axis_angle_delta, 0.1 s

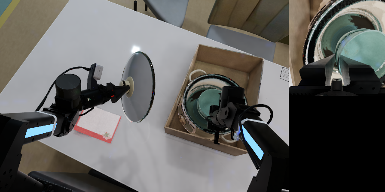R 413 -185 127, 20 4 -98, 97 13 20, 9. L 381 140 259, 67 -65 -36, 11 57 -82, 43. Camera 147 -7 919, 33 11 -94, 31 -95 0

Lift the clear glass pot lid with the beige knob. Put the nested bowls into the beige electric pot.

right position: 0.0 0.1 -0.9; rotation: 0.29 -0.36 0.89 0.6; gripper: 0.0
left position: 0.0 0.0 0.0; gripper: 0.0
